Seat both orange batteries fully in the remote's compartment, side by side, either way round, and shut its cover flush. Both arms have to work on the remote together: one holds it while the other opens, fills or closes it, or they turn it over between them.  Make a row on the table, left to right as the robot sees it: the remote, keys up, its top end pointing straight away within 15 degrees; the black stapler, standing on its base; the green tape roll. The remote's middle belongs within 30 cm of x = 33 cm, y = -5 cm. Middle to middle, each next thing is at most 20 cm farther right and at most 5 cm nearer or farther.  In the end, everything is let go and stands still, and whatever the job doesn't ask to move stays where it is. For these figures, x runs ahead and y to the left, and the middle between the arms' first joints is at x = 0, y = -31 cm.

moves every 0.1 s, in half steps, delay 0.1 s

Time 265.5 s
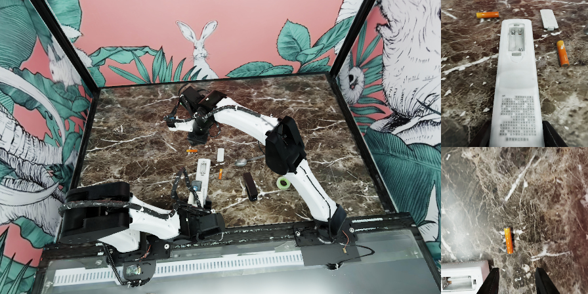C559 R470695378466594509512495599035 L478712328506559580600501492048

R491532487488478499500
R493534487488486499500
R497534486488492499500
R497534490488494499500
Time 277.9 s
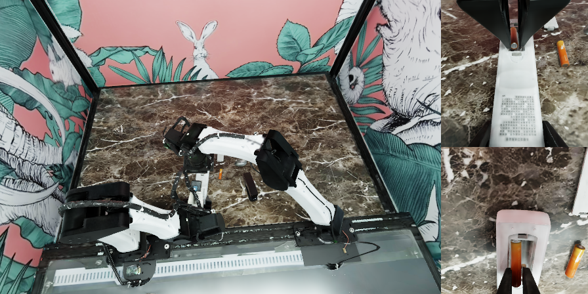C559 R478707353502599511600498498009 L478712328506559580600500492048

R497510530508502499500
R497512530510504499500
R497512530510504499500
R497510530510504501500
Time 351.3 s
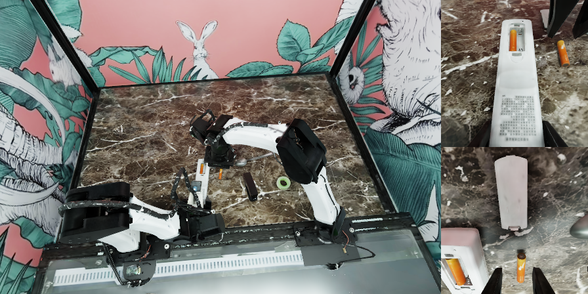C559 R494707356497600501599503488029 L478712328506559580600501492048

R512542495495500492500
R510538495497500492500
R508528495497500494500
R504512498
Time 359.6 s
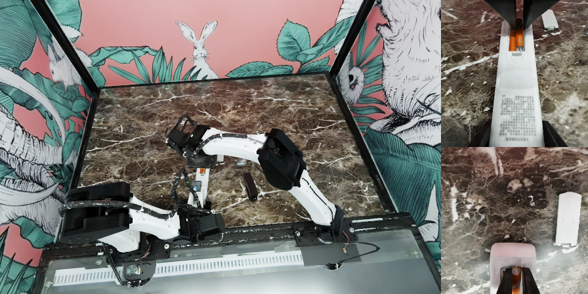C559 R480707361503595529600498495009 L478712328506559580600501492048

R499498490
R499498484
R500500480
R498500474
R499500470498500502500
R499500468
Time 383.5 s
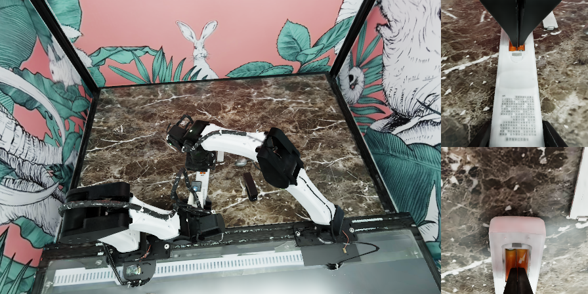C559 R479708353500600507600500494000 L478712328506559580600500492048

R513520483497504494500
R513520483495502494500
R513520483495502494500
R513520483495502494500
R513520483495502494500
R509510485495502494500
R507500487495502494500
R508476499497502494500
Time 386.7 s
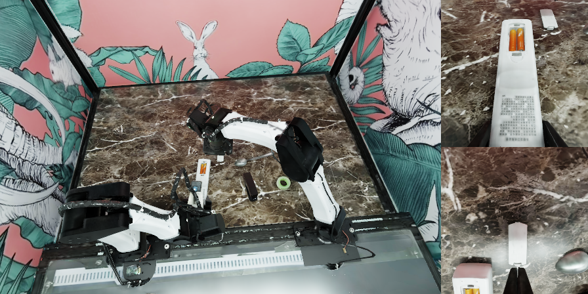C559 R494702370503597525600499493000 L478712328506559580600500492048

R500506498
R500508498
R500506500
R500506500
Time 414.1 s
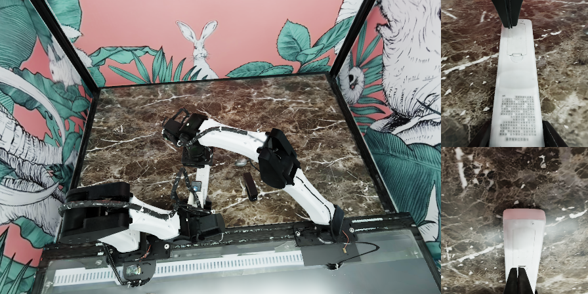C559 R477700354500600506600501493000 L478712328506559580600501492048

R510492495
R506496499
R504496500
R502496502
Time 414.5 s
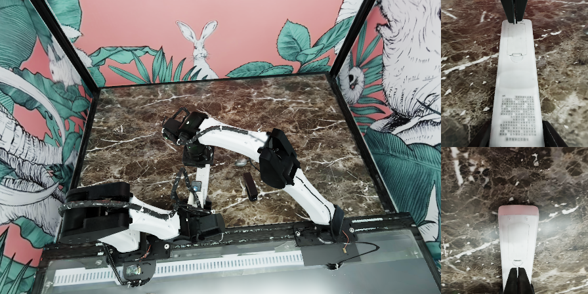C559 R478699353502600505600498493000 L478712328506559580600501492048

R502494502
R500494502
hold
hold
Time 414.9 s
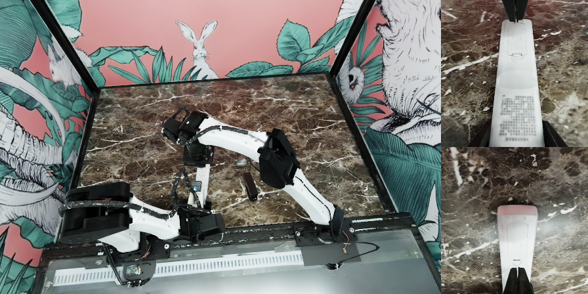C559 R478699353502600505600498493000 L478712328506559580600501492048

hold
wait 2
R510498501504496500540
R520492502510494501540
R546482504520484500540
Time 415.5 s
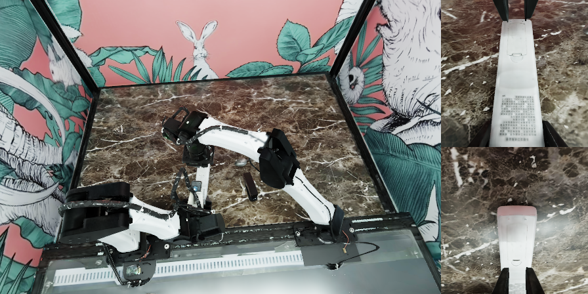C559 R479700353504600505600497493027 L478712328506559580600501492048

R561452511532476505533
R565424519541470511524 L500496500
R560414529547466516508 L500492500
R536434527539472515500 L500492500
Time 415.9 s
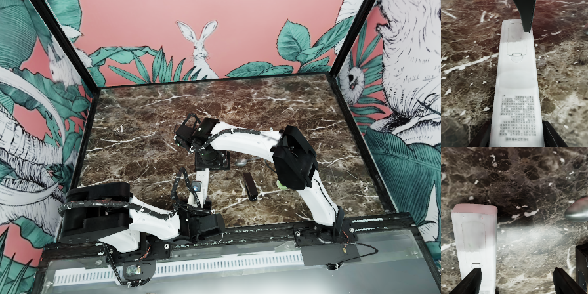C559 R492699352508599515600492502071 L478712328506559580600501492048

R540448527537470511500 L502466502
R546456526540468507500 L502442502500500498490
R545462520534474505500 L506440502
R546448526537472509500 L513420515499498490490
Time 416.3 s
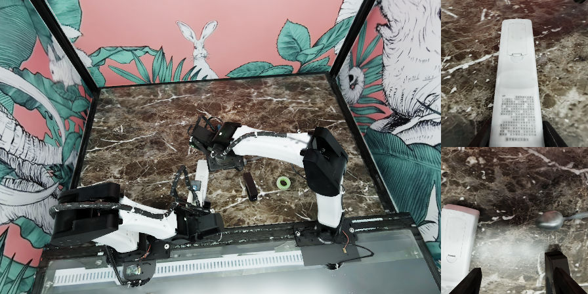C559 R502693352504595530599491515071 L477711326507563577599502490048

R546444530543470512500 L520402526497496486490
R540456523536476507500 L522408530501496484490
R530452525540474507500 L531414537496496478490
R522452528544470508500 L533430541486498477490
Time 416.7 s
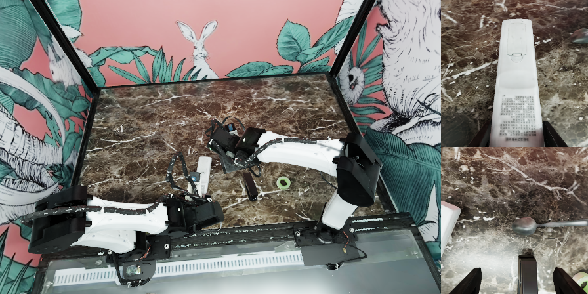C559 R510688354498590543596490526071 L479702327510569572599496490048

R532458523546466506500 L540424550477498468490
R526450524549464508500 L556412551475500460490
R518444528553464510500 L562410549476502456490
R514446527553462509500 L562412547474504456490
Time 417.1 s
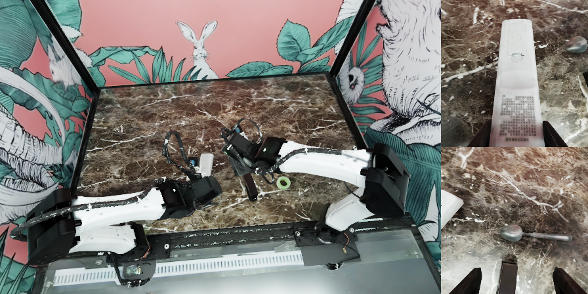C559 R517686354490582557591484539071 L482696332515580558599484496048

R512444527555462509500 L560416549471504457490
R512442527555462509500 L560418549471504457490
R512440527555464509500 L562418549471504457490
R510436525555464511500 L562414549473504458490
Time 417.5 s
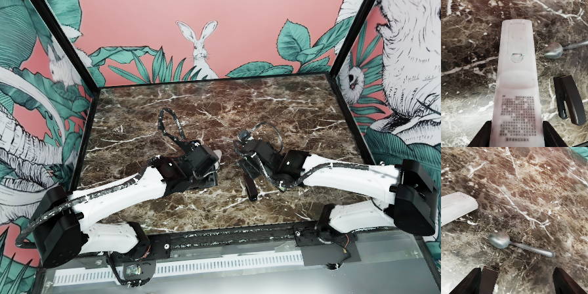C559 R523683356478569569582474551071 L488689338529588538594467504048

R508434523555462511500 L562412549474504456490
R506434519555460511500 L560410551476504456490
R503434514555456513500 L558410551476504456490
R499432510555454513500 L558410551476504456490
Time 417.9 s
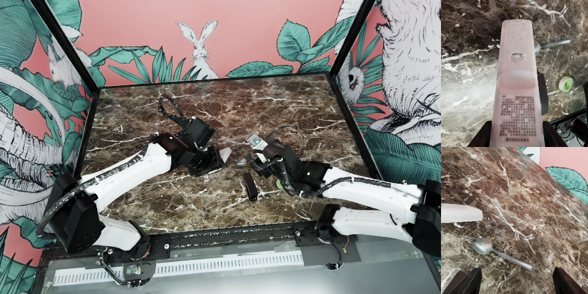C559 R529679358468554578573462557071 L495682343544588519587453514048

R499430508557452513500 L556410551474502456490
R498426504557450511500 L554410549474502456490
R496426502559450511500 L552410549472502455490
R494424496559448511500 L552410547472500455490
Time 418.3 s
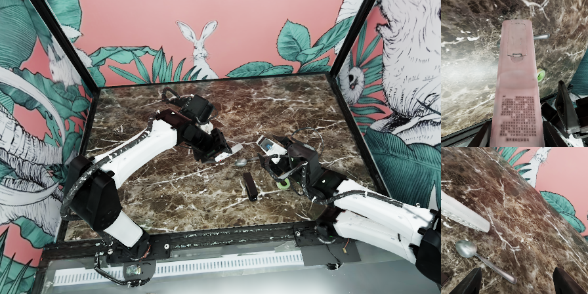C559 R535676361455540580564451560071 L501674350559581501578443526048

R493426491559446509500 L550410544470500455490
R493424487561446509500 L551410542470500455490
R486428481555452509500 L547410540469502457490
R478434476547458508500 L543414538473502460490
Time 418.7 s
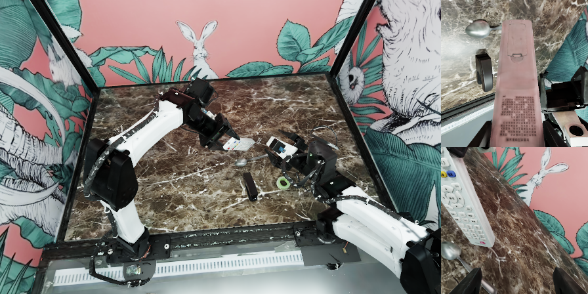C559 R540673364443525578556442559071 L508666356572568486567437540048

R474438474540464507500 L534424529479500466490
R478448478532474507500 L526430522484500471490
R484458481526482506500 L522434520488500473490
R487464483522486506500 L520438524492500475490
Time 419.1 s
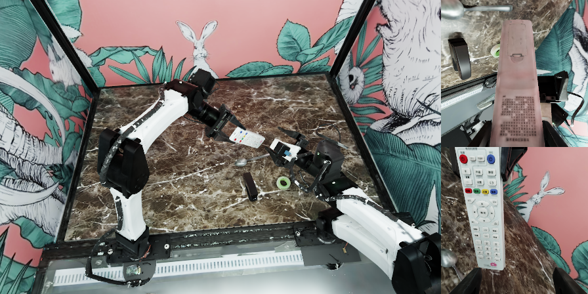C559 R538669362433516573549437560071 L513660360579556476559437550048

R489468485520490506500 L518442524494500477490
R491470487520490506500 L514446521496498480490
R493474491516494505500 L510452519500498482490
R497474494514496505500 L510452519502498482490
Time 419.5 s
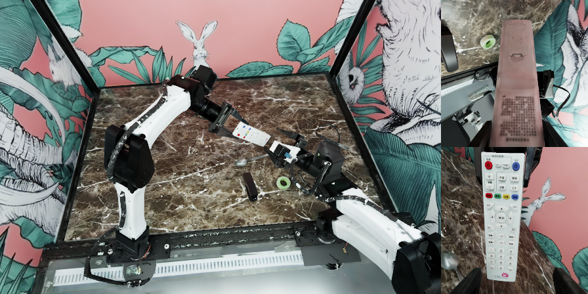C559 R537668361430514571547435560071 L515657362583549472555438555048

R498478498510498505500 L512450523502500480490
R500488500506498502500 L512450523502500480490
L508456519503500484490
L505460514507498487490
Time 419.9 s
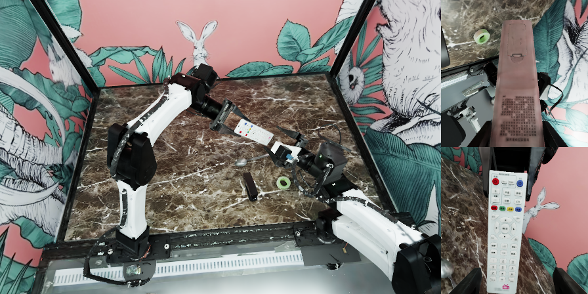C559 R536664360429508570548433557071 L516656363585544470553438558048

R502504500 L505460512509498489490
R502504500 L503462512511498489490
R502504502 L503462512513500489490
R502506502 L503464512513500489490
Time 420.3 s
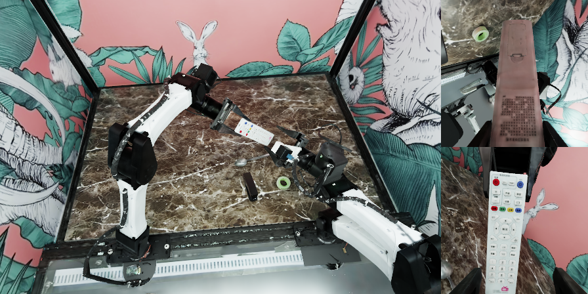C559 R536664360429507570548433556071 L517655363585543470552439560048

R500506502 L503468510511500491490
L501482506506500495490
L500490502
L500494500
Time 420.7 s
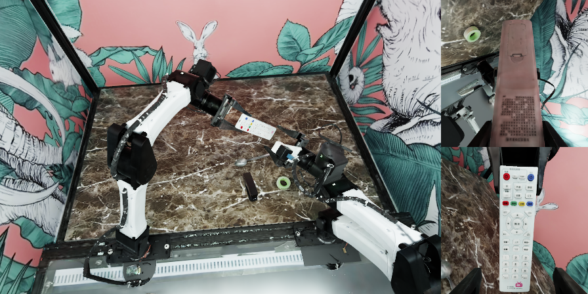C559 R537664360429507570548433556071 L517652365587540471549435558048

L500494500
L500496498
L498496498
hold
hold
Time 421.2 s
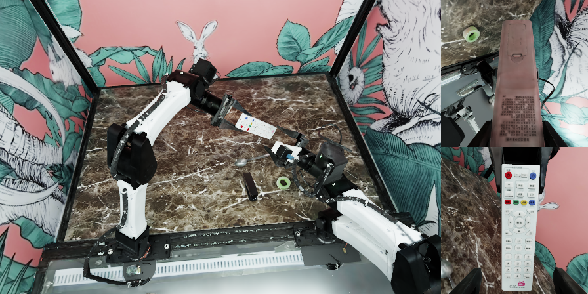C559 R537664360429508570548433557071 L517651365587540472549434557048

hold
hold
hold
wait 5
R495500508 L500504500
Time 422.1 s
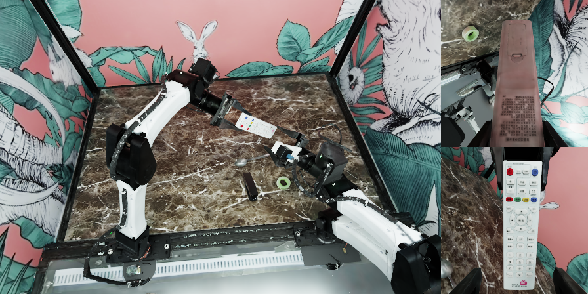C559 R537664360429508570548433557071 L517650365587540472549434557048

R489502515 L500504500
R477502530500502502500 L500504500
R471488538506502504500 L500504500
R473472540509504507500 L500504500
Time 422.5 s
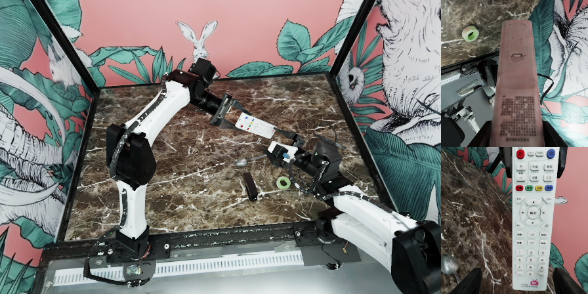C559 R534670362429515569546435561071 L517650365587540472549434557048

R477454538515504509500 L500504500
R479444532517504511500
R480448528517502511500
R482454525513502511500 L504504496
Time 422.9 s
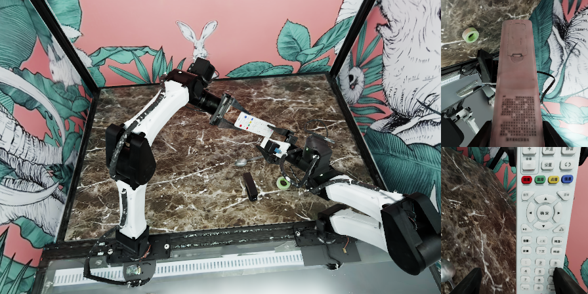C559 R531672367429516569545436562071 L516650366587540473548434557048

R484458523513502509500 L504502494
R486456519513502509500 L507502493
R484456519513502509500 L509500491
R482454519513500509500 L509500489
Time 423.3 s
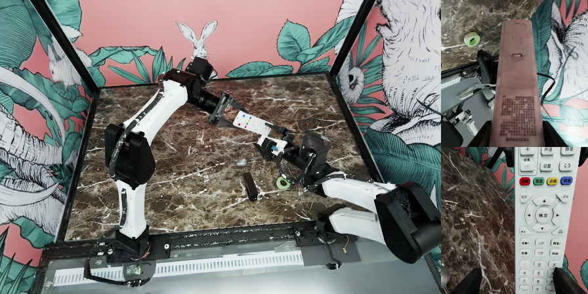C559 R529672369430516570546435561071 L515651367587542475548434557048

R482452519513500511500 L507498487496504498490
R487450515513500511500 L507496487496504496490
R489450511513498511500 L507496485494504496490
R489450509513498509500 L507496485494504496490
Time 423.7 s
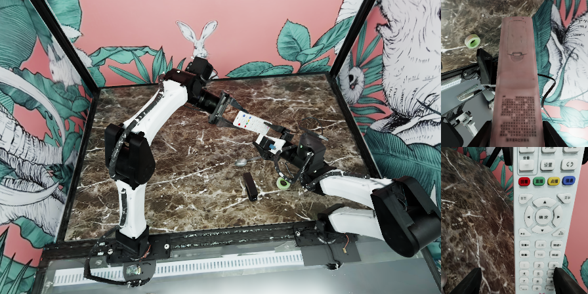C559 R529673371431516571547436561071 L515651368587542475548434557048

R489450509513498509500 L507496487496504496490
R489450509513498509500 L505494488496504496490
R492458505511498509500 L503492492
R494476501507498507500 L496496506
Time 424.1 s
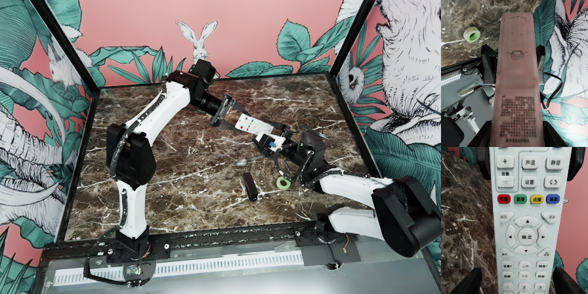C559 R528669372431512571548434558071 L518651363587539470549435558048

R496492498 L484504527508492503490
L481506533510490505490
L486508529510492505490
R500504500 L492508519510494505490
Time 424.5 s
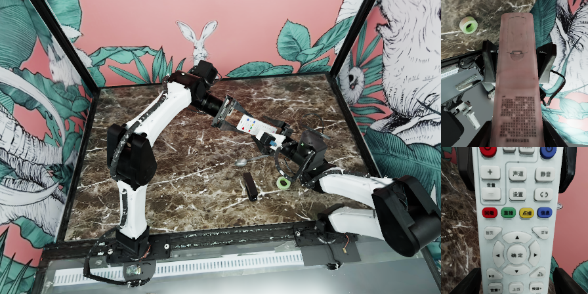C559 R527666372430508571550434556071 L518650363588537469548435559048

R500506500 L499506512507496507490
R500506500 L499506508508498505490
R502504500 L500504504506498504490
hold
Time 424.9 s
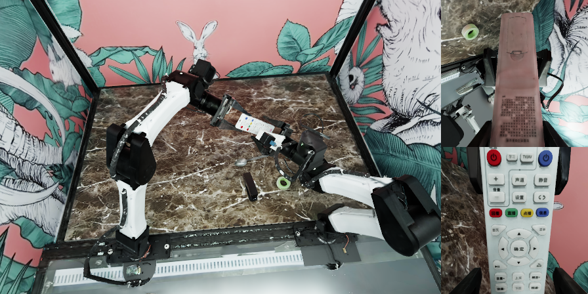C559 R527666372430508571549434557071 L517651365587539471549434558048

hold
L502496498
L502496498
L502496498
